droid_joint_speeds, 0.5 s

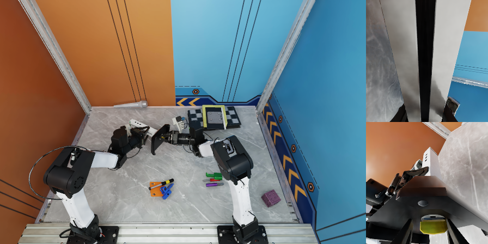R joints 25 123 66 42 -53 49, 411 35 134, 19 97 -15, 45 -22 -86, 43. L joints -16 107 45 48 17 -86, 458 122 132, 81 -54 -24, 21 -12 97, 34. Camera -126 -66 896, 64 0 -77, 0 -100 0

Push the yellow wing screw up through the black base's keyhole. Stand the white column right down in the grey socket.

[-0.07, -0.12, -0.21, 0.06, -0.08, -0.03, 0.46, -0.01, 0.00, 0.00, 0.00, -0.01, 0.00, 0.78]
